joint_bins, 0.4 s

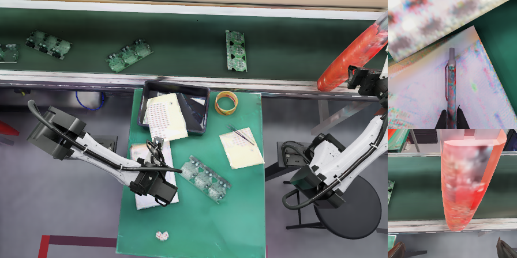R joints -44 40 66 -67 -34 -26, 190 -461 305, 84 -3 -55, -3 -100 1, 92. L joints -116 102 58 -55 -25 -104, -47 151 21, 45 -5 -89, -22 -97 -6, 9. Camera -198 13 962, 29 1 -96, 4 -100 0

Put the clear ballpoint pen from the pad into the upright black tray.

128 128 128 128 128 128 255 125 122 143 115 129 125 0
